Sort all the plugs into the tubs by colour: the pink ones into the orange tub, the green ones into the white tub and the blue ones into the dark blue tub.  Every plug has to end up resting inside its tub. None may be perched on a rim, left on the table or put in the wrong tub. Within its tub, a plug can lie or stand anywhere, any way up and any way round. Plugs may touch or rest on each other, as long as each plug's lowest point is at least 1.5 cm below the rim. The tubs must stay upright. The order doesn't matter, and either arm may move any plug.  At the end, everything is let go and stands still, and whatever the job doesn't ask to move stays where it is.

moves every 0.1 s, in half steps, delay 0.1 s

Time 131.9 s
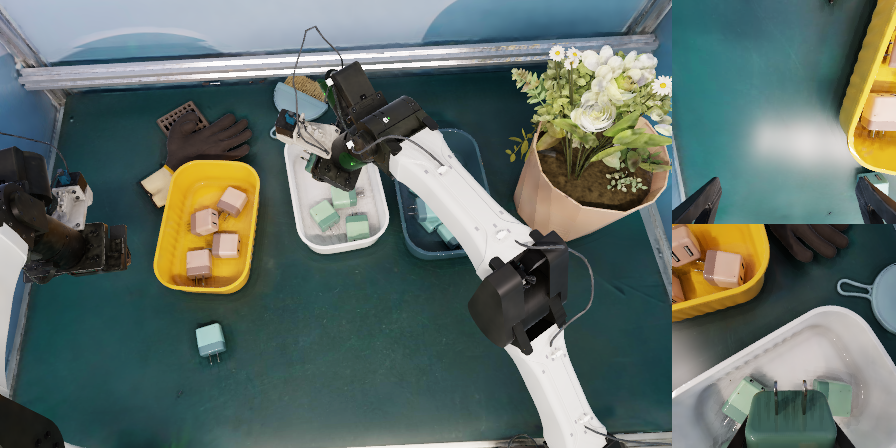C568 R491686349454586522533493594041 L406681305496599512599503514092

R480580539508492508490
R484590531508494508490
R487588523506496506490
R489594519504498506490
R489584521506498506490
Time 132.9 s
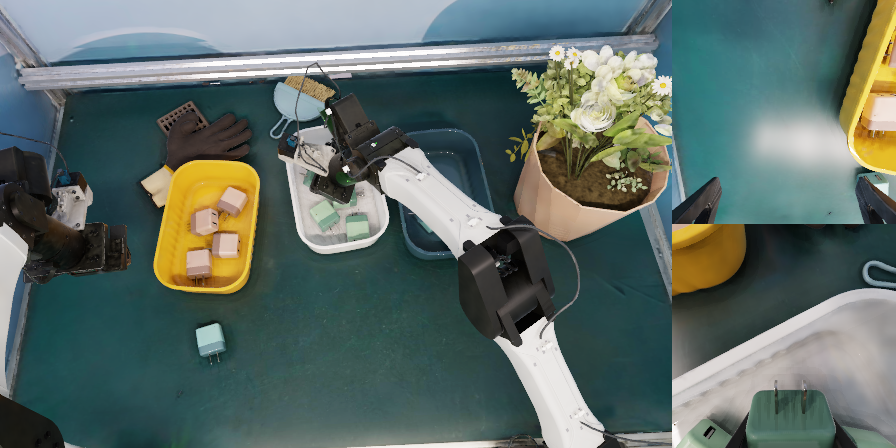C568 R488706353451584524530491595048 L406681305496599512599503514092

R498512506
R500478506
R498444506
R494410498500500502510
R493402486496504500510
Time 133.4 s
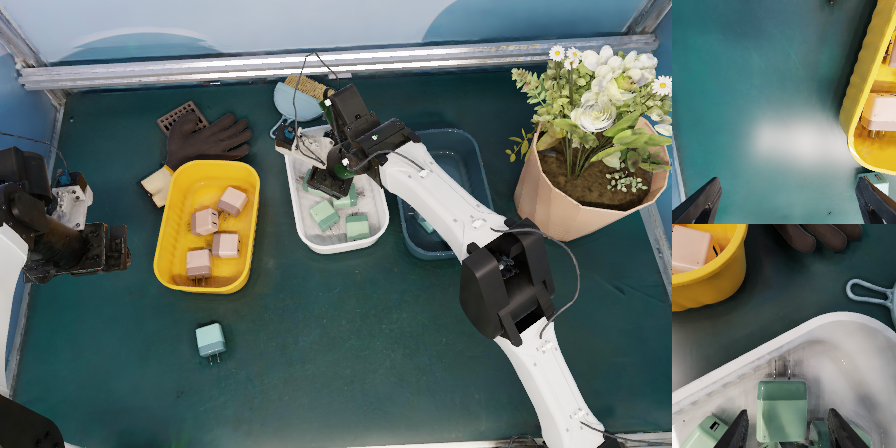C568 R487698355450583526530489595055 L406681305496599512599503514092

R484422449488512497505
R474432427484520497500
R464470406480524495500
R457480406484528497500
R464486422490530500500
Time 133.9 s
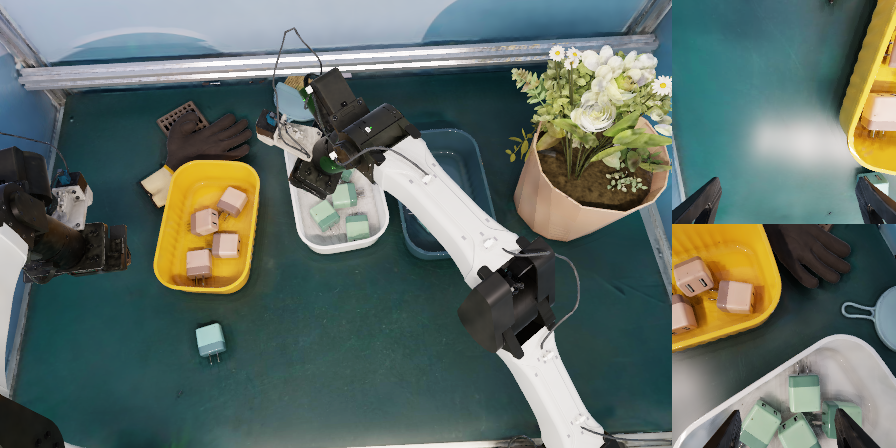C568 R482683344452584524537494593063 L406681305496599512599503514092

R467488436494534502500
R465488446498536506500
R462488452500536506500
R458484450502536508500
R453482446504536508500
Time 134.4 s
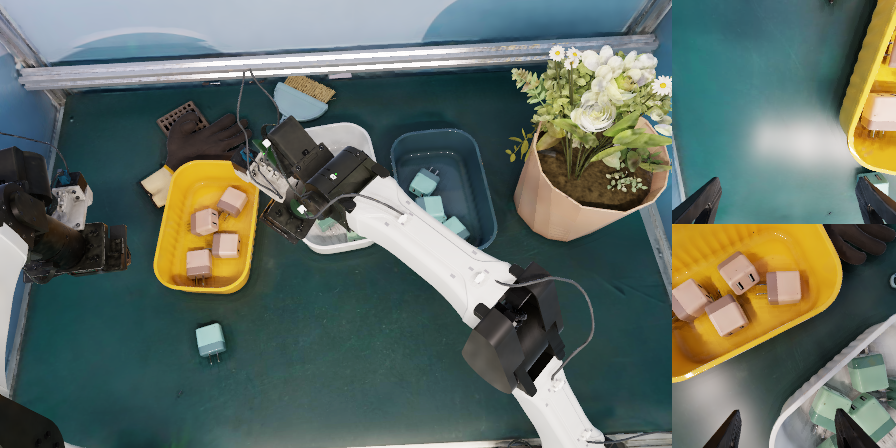C568 R475683327460588524551499586063 L406681305496599512599503514092

R457484446502534508500
R457484446502536510500
R459486446502538510500
R462486448502536508500
R461486446502536508500
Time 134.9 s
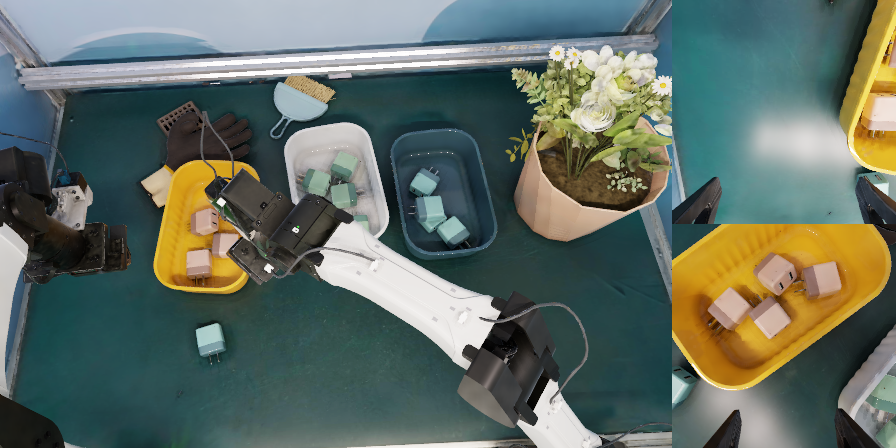C568 R467683312463589528564502577063 L406681305496599512599503514092

R461486442502538508500
R465484446502536508500
R461486444502538508500
R461494444502538508500
R465508446500538504500
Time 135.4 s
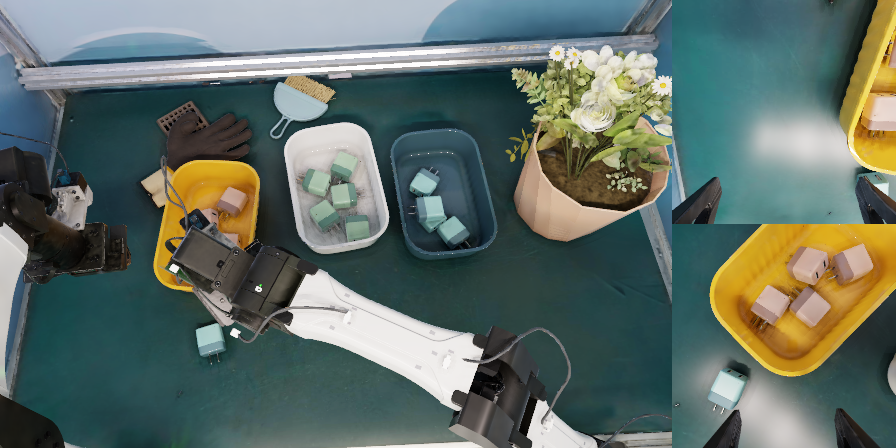C568 R458679297465588533576505565063 L406681305496599512599503514092

R467540446498536500500
R469566446498536498500
R474574453498534496500
R476580461500532498500
R477578475502528500500
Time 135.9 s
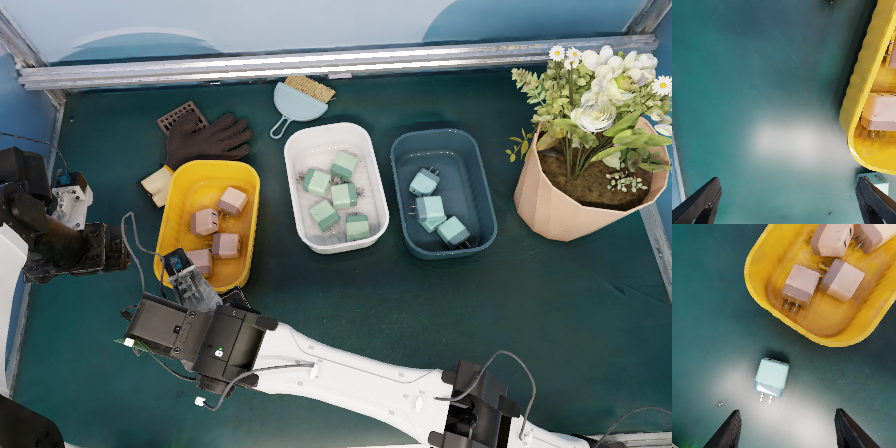C568 R451682282469588536585508552063 L406681305496599512599503514092

R483574485504524500500
R484570495504520500500
R488572499506516500500
R490570504506512500500
R492566506506508498500
